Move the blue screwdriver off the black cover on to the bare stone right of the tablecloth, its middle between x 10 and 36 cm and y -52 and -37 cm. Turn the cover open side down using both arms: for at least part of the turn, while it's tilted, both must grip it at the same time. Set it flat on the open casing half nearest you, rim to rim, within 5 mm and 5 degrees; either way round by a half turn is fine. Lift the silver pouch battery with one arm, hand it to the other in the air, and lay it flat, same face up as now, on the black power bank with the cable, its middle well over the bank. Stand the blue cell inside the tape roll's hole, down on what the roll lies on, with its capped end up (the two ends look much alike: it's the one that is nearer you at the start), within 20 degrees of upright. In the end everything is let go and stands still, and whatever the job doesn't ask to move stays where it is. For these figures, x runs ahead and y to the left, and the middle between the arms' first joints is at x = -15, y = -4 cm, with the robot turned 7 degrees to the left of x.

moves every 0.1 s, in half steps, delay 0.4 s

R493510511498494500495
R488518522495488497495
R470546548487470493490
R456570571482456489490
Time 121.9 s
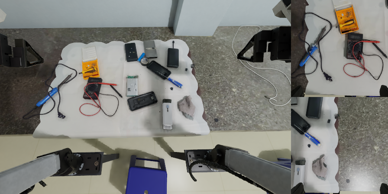C564 R579565314498588547600501501093 L416566310498588547600501503093

R439592582479444486490
R432604584479438485490
R422608574481434485490
R417610568483434484490
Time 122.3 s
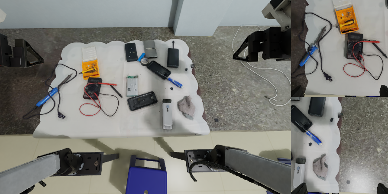C564 R575569317495590543600501509084 L416566310498588547600501503093

R412618555483432486490
R408622545483432486490
R417616529485436486492
R423606518486442488500
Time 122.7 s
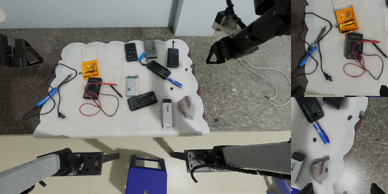C564 R561589331489596525590499544067 L416566310498588547600501503093

R446576509490456491500
R466554506494468492500
R485530501497482495500
R496514499499488498500
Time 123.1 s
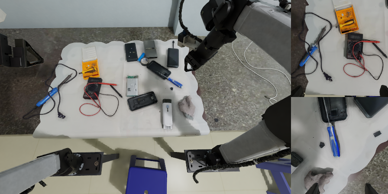C564 R546608336489599511570500571056 L416566310498588547600501503093

R501510496497494497500
R502510492495496497500
R502510492495496497500
R502510492495496497500
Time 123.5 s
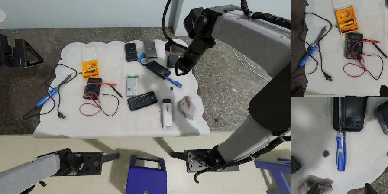C564 R542613338489599509561500579056 L416566310498588547600501503093

R502508492494498499500
R502506492
R501502496
R501500496
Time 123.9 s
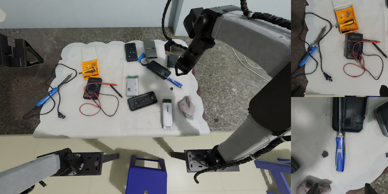C564 R542614338489599509560499580056 L416566310498588547600501503093

hold
hold
hold
hold
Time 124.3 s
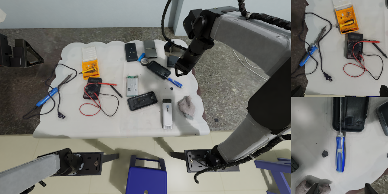C564 R542615338490599508560500580056 L416566310498588547600501503093

hold
hold
R500512502500500500495
R498528501500500498495
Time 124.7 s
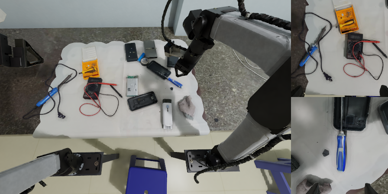C564 R542615337490599507560501580056 L416566310498588547600501503093

R498564500499502498495
R498596500
R499606504499502496500
R497598512503504495500
R496572517509504498500
R495552519511504499500
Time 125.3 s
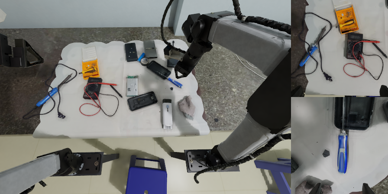C564 R542620336490599505560502580050 L416566310498588547600501503093

R496536517510502500500
R496526516508502500500
R498518510
R499512504
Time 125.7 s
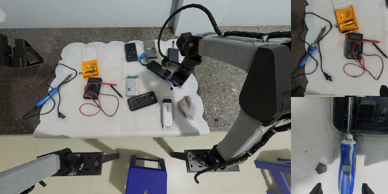C564 R542636335493600502560503580050 L416566310498588547600501503093

R500508502
R500508500
R500508498500502498495
R500508498500502498495
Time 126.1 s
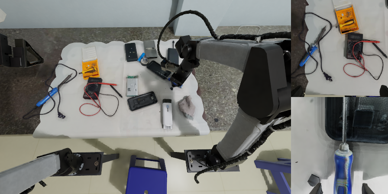C564 R542638337492600505560501580050 L416566310498588547600501503093

R500506498500502498490
R500504498500502500490
R500502500500502500490
R500502500500502500490
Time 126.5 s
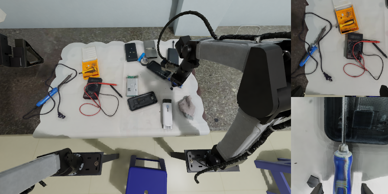C564 R542639336492600505560501580045 L416566310498588547600501503093

R500500500500500500490
R500500500500500500490
R500500500498500500490
R500500500498500500490
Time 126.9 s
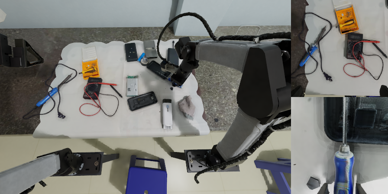C564 R542639336493600505561500579031 L416566310498588547600501503093

R500500500500500500490
R500500502500500500495
R500500502500500500495
R500500502500500500495
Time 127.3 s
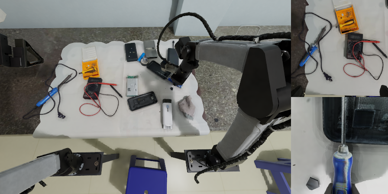C564 R542639336493600505561500579021 L416566310498588547600501503093

R500500502500500500505
hold
hold
R500484502
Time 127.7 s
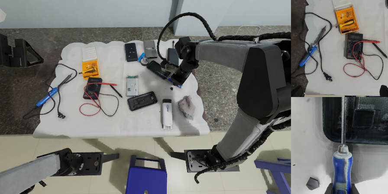C564 R542639336493600505561500579021 L416566310498588547600501503093

R500468502
R513438499500502500500
R526410496502506500500
R574416483504516501500
R618426471506526501500
R658444461506534501500
R669464449502534500500
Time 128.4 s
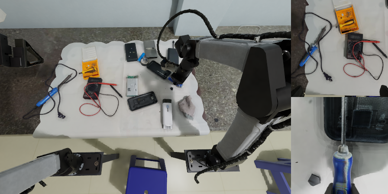C564 R542636336494600503561502579021 L416566310498588547600501503093

R663478448502532500500
R658478450504528501500
R657476454506528501500
R657474456508528500500
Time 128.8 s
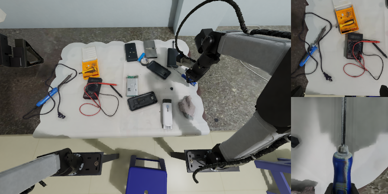C564 R564629333494600505575501566021 L416566310498588547600501503093

R644480457508524500500
R634486459506522499500
R586512476506512499500
R548540491506502501500
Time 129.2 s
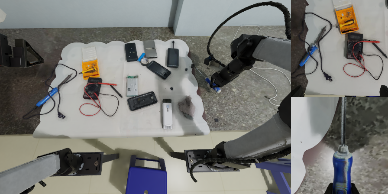C564 R593630326496600505588501547021 L416566310498588547600501503093

R514548503506496501500
R500546502506494501500
R497528505508496500500
R500514508508496500500
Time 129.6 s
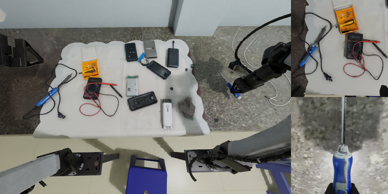C564 R611632320497600506594500535021 L416566310498588547600501503093

R498504508508496500500
R497500503506496501500
R496498501505496503500
R494498499
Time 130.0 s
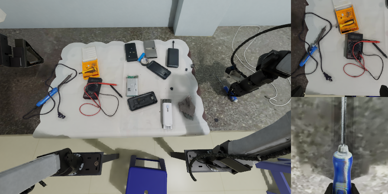C564 R611639320497600506593500536021 L416566310498588547600501503093

R494498499503498503528
R492498498503498503528
R492496498503498503517
R496494499
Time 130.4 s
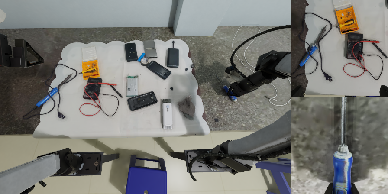C564 R612639320498600507593499537021 L416566310498588547600501503093

R500492502
R501490502
R502490500
R504492501
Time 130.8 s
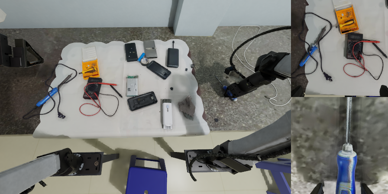C564 R610640320496600507593501538048 L416566310498588547600501503093

R504492501
R504496501
hold
hold
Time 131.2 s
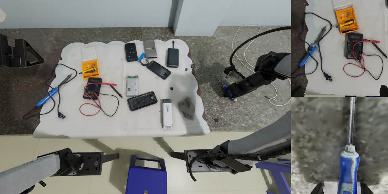C564 R610640320496600508592501538048 L416566310498588547600501503093

R502478500
R500456500
R477432511502496500523
R455414522504492501523
R406430541507484506512
R361454552506480510500
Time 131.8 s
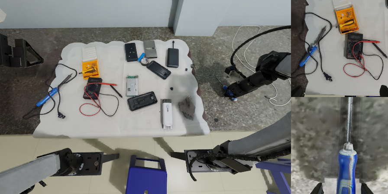C564 R610638320496600509593501538048 L416566310498588547600501503093

R338476557505478514500
R337482559507480514500
R343478562509482513500
R347474569514484512500
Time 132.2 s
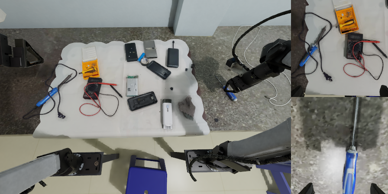C564 R600626326495599513589498546070 L416566310498588547600501503093

R345472577516484512500
R343480577513484514500
R343490579511484513500
R341496576509484513500
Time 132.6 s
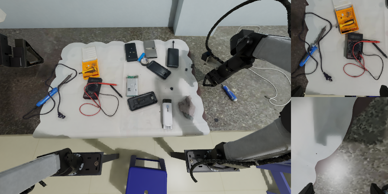C564 R576625332488598514581501558070 L416566310498588547600501503093

R355498569507484512500
R366496566508486510500
R403500550506492508500
R429506536502496507500
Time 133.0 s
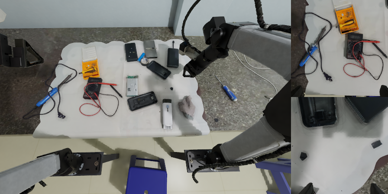C564 R548619344480596520571500570070 L416566310498588547600501503093

R462512521
R477514517
R486516513
R487516511
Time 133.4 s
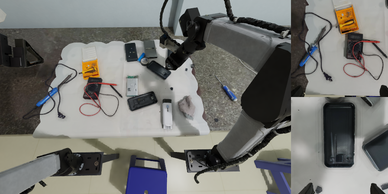C564 R530617351474594523565499576070 L416566310498588547600501503093

R487516511
R489514510
R494508507
R495500505
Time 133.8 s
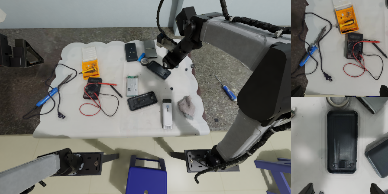C564 R529617352473593523565500576070 L416566310498588547600501503093

R495496503
R495496503
hold
hold
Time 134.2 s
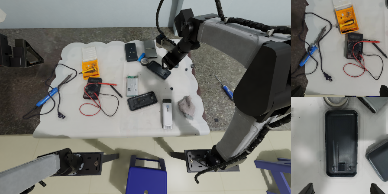C564 R528619353473594522566501575070 L416566310498588547600501503093

hold
hold
R502512499500500498514
R500524498500500498514
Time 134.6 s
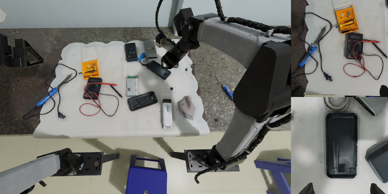C564 R528619353473594523566501575070 L416566310498588547600501503093

R502554499500500498508
R504586493
R506598491
R505594495
R504568501
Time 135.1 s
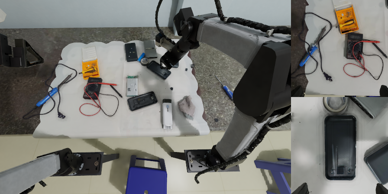C564 R527620354472593524565500576083 L416566310498588547600501503093

R503548503
R503536503
R505536497
R508536494
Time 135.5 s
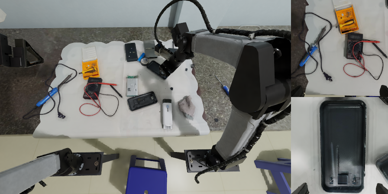C564 R528633353473594522565501576083 L416566310498588547600501503093

R507534487
R509528488
R507522487
R507520487
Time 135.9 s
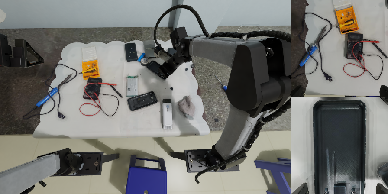C564 R527636355472593525565500576083 L416566310498588547600501503093

R510520486
R510522486495500497500
R510522486495500497500
R507518487
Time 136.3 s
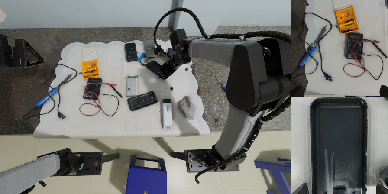C564 R527637355472593525565499576083 L416566310498588547600501503093

R506512491
R505504497
R504500501
hold
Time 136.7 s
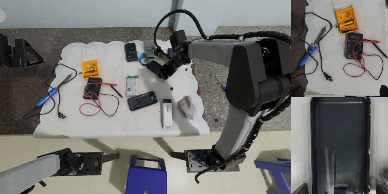C564 R527639353472593523565500576083 L416566310498588547600501503093

hold
R502498500500500500495
R502498500500500500495
R502498500500500500490
R500498500500500500490
R500498500500500500490
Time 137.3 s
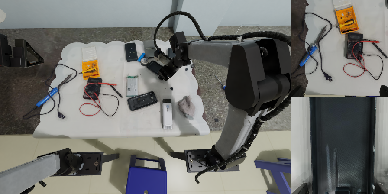C564 R528640353473593523565501576082 L416566310498588547600501503093

R500498500500500500490
R500498500500500500490
R500500500500500500490
R500500500500500500495
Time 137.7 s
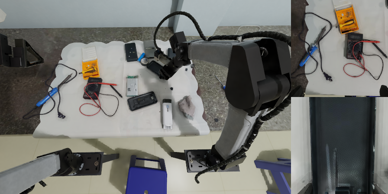C564 R528640353473594523565501576069 L416566310498588547600501503093

R500500500500500500495
R504492501502500500495 L504500524506496493495
R508486502504500501505 L507500547513494489495
R509468506508500502500 L523500609530486470494
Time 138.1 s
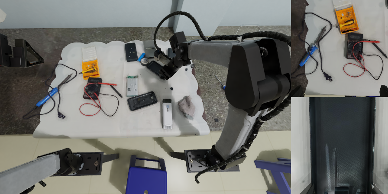C564 R528640353473593523565501576067 L416566310498588547600501503093

R510450511512500503500 L537498659544480455500
R509428513517500504500 L555492693553478437500
R506406516523500508500 L567478706559480428500
R502394517525500508500 L580464695561484420500
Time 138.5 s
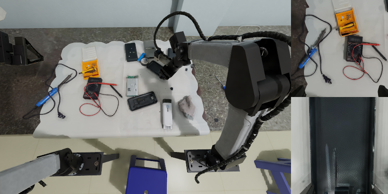C564 R528640353473593523565501576067 L416567315499586551600497506088

R502394517525500508500 L589452683560490416500
R496400516523504514500 L599444658555498411500
R492402517522510518500 L605442641551506410500
R472398522517524539500 L612442612543516410500
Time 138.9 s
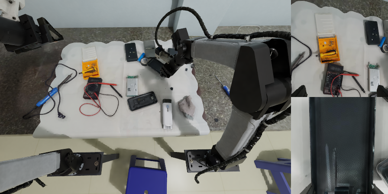C564 R528632354471591529565496576067 L425571343517572568593467512086

R452396529514536561500 L616442590538522411500
R435394531507542582500 L619444560534532414500
R424386531502544593500 L620446538529538416500
R422374526496540600500 L619452509523546423500
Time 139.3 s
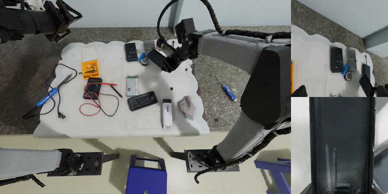C564 R527621356468587537568494573067 L439571364540545580571430504086

R421358520493536603500 L618456488518552428500
R424348508489528604500 L613466460514558435500
R426342498485520603500 L609474440509562440500
R433342488479510600500 L595484424506562450500
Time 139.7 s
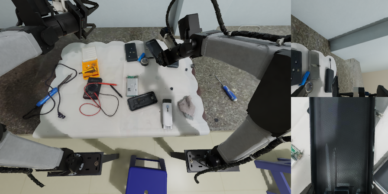C564 R520614359452576544579517558067 L455571372561521577542409491086

R438342476476502597500 L582488419504558460500
R444344461473494592500 L557486429505546472500
R448344450472488590500 L537484441507534481500
R456352444473482578500 L518482461509522490500
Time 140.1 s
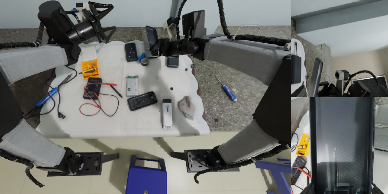C564 R510599360429551548569561538067 L474572368583494556503401485086

R463360439477478568500 L510488476506512493500
R474380448485478552500 L505496489503506497500
R482400454493482537500 L503502495
R488422466500486525500 L503504497
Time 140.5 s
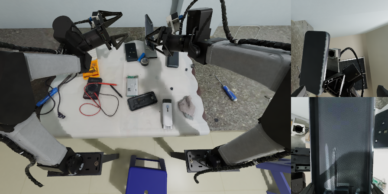C564 R503586355413528541539590521067 L482572359591484539489402485086

R492438473506490516500 L503506497
R493446478512492511500 L502506499
R497450481512494509500 L502506499
R497452481515494508500 L500504500
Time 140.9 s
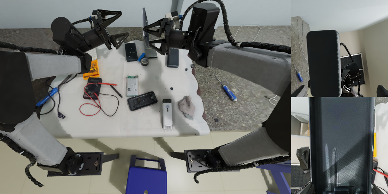C564 R500577351407515533520597511067 L482570358591482537487402484086

R498454483515496508500
R498458485513496505500
R498470491509498504500
R499486498
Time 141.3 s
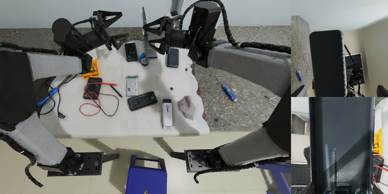C564 R500576350406513531517598510067 L482571358591482537487402485086

hold
R500504502
R500504502
R500504502
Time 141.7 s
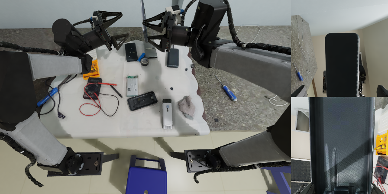C564 R500570348405508530514598517067 L482571358591482536487402484086

R500504502
R501504502
R501504502
R501504502
R501504502
R501504502
R501504502 L510498502
R501504502 L519496507
R500504502 L542490514
R500504502 L560480525
R500504502 L565474530
L560472533504494501500
L542482531504492501500
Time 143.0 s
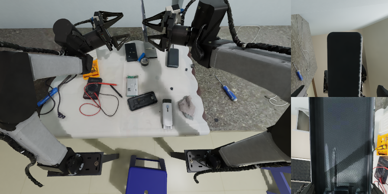C564 R499570348405508530514598517067 L484571357592482536487402485086

L531488532501492502500
L520492526501492502500
L515490522502494500500
L508488516502494500500
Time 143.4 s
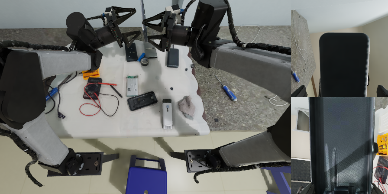C564 R499570348405508530514598516067 L495569359593482533486402485086

L503488513504494499500
L501488511504496499500
L500486508504496499500
L501486506506496499500
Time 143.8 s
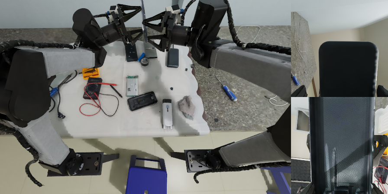C564 R499570348405509530514598516067 L499569362592483535487402486086

L501484506506496499500
L501486506
L501490504
L501496502
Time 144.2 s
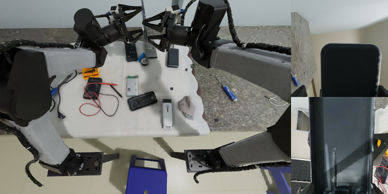C564 R499570348405509530514598516067 L499569363592483535487402487086

hold
hold
L500500500498500500495
L500500500500500500495
